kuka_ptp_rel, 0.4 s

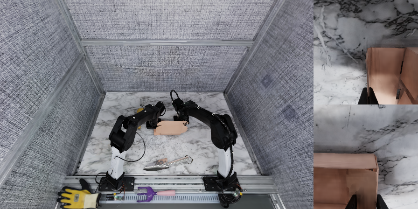R joints 30 119 94 -58 -1 26, 365 -90 48, 9 6 -99, 6 -100 -6, 25. L joints -32 119 89 -55 -4 -35, 352 94 36, 12 1 -99, 4 -100 -1, 2. Camera -124 72 881, 64 0 -77, 0 -100 0

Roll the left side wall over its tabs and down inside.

R: PTP_REL {A1 0.24, A2 0.53, A3 -1.23, A4 1.67, A5 0.54, A6 0.04}
R: GRIP(10.8)
L: PTP_REL {A1 0.00, A2 0.00, A3 0.00, A4 -0.14, A5 -0.37, A6 0.00}
L: GRIP(0.0)
